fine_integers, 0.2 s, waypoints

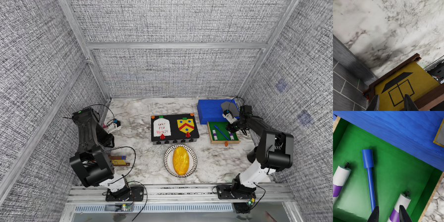R 372 -356 81, 40 11 -91, 44 -89 9, 25. L 209 384 183, -8 -19 -98, -53 -82 21, 31. Camera -133 81 889, 63 -1 -77, -1 -100 0
37233,-35614,8063,-29746,-7237,-6581,2533,20883,38433,18263,28140,-8183,-350,3073

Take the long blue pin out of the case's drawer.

34287,-34485,6507,-29007,-8176,-4580,2422,20879,38429,18263,28121,-8193,-343,3018
